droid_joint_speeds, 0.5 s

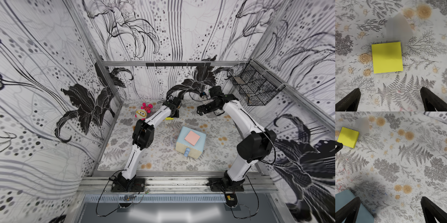R joints 10 106 104 -61 -7 -11, 439 -207 216, 44 19 -88, 39 -92 0, 91. L joints -33 136 124 -55 -13 -31, 486 35 98, 46 1 -89, 1 -100 0, 91. Camera -55 59 799, 64 0 -77, -1 -100 0

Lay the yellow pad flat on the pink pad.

[0.00, 0.00, 0.00, 0.00, 0.00, 0.00, 0.00, 0.05, 0.15, 0.11, 0.02, -0.01, -0.04, 0.00]
